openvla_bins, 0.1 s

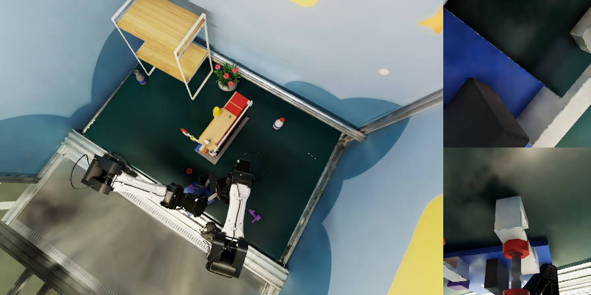R -13 203 908, -45 33 83, 32 93 -20, 14. L -78 268 951, 48 35 81, 85 7 -53, 0. Camera 1007, 1 -21 -98

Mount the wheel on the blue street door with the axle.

128 127 126 128 128 128 0 128 128 128 128 128 128 0
